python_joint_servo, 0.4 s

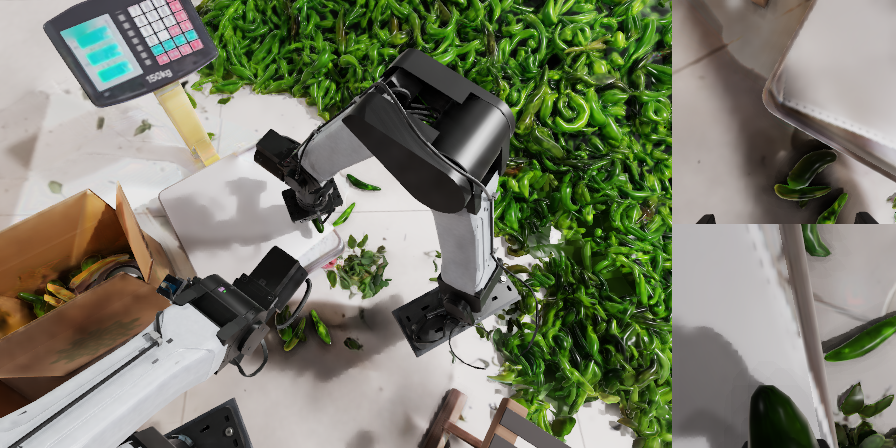R joints 26 113 53 -23 5 32, 302 -117 134, 15 -2 -99, -10 -99 1, 26. L joints -62 84 41 -49 -21 -99, 149 95 222, 30 19 -93, 58 -81 2, 63. Camera -1 -19 830, 34 -17 -93, -46 -89 -1
right.servo_j([0.461, 1.974, 0.933, -0.407, 0.088, 0.552])
right.gripper.move(0.026)
left.servo_j([-1.089, 1.468, 0.724, -0.861, -0.358, -1.726])
left.gripper.move(0.063)

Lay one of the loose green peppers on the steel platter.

right.servo_j([0.505, 2.061, 0.971, -0.361, 0.091, 0.576])
right.gripper.move(0.021)
left.servo_j([-1.292, 1.678, 0.697, -0.614, -0.360, -1.725])
left.gripper.move(0.064)
